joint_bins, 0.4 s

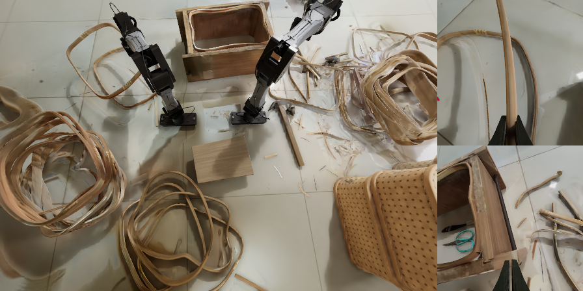R joints -45 89 89 -59 -34 -22, 326 -392 272, 69 10 -71, -13 -96 -25, 4. L joints 30 81 60 -28 -2 -2, 334 394 180, 56 36 -75, 54 -84 0, 11. Camera -414 5 898, 28 -3 -96, -4 -100 2

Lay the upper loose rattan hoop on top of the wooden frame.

128 128 128 128 128 128 12 102 138 182 85 125 125 0
